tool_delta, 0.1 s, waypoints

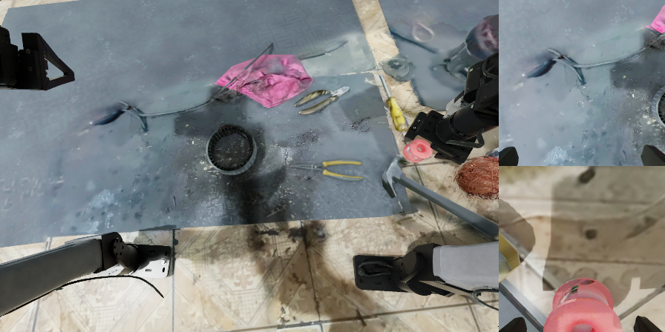R 413 535 240, 9 99 12, 81 0 -58, 80. L -338 264 250, 3 88 47, 100 -2 -4, 92. Camera 569, -4 94 34, 100 4 0

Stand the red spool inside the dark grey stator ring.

R494503507500498500501 L500500500
